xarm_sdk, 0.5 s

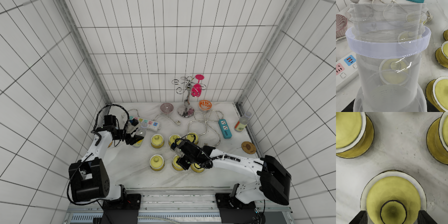R 200 -19 98, 27 39 -88, 82 -57 0, 54. L 324 222 188, 35 -76 -55, -90 -44 3, 62. Camera -98 47 896, 64 1 -77, -1 -100 -1
right.set_servo_cartesian([199.9, -18.9, 98.3, -179.8, -28.0, 54.9])
right.set_gripper_position(499)
left.set_servo_cartesian([323.7, 221.7, 188.1, 176.7, -56.6, -61.3])
left.set_gripper_position(569)

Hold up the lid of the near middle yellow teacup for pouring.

right.set_servo_cartesian([202.8, -16.4, 92.3, -179.7, -28.5, 54.8])
right.set_gripper_position(494)
left.set_servo_cartesian([323.6, 221.7, 188.1, 176.6, -56.6, -61.2])
left.set_gripper_position(546)
